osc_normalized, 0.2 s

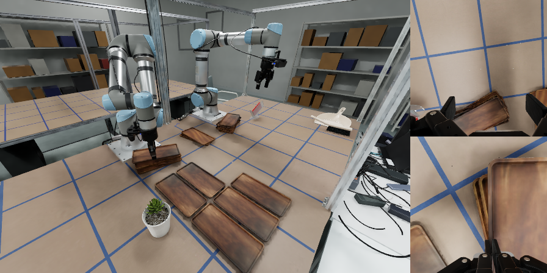R 292 -388 80, 0 0 -100, -89 46 0, 6. L 505 267 354, -6 -4 -100, -12 -99 5, 87. Camera 958 -691 592, -61 62 -50, 72 70 0

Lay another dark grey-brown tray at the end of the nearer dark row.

[0.000, 0.000, 0.000, 0.000, 0.000, 0.000, 0.99, 0.000, 0.000, 0.000, 0.000, 0.000, 0.000, -1.00]
